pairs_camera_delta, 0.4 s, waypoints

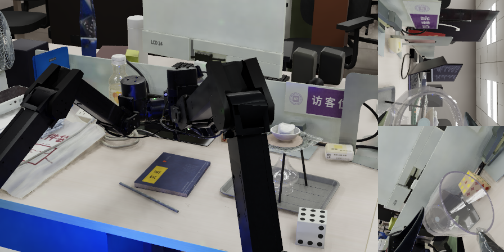R 46 -64 1429, 34 -18 92, 41 91 2, 87. L 39 -53 1538, 99 -9 6, -6 -93 -36, 64. Camera 699, 0 -92 -39

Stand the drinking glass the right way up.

R: position x=+2 y=-1 z=+0 rotation rx=+0.4 ry=+0.6 rz=+0.4 grip=+1 | L: position x=+6 y=-10 z=-11 rotation rx=-15.1 ry=+1.3 rz=-11.0 grip=-41
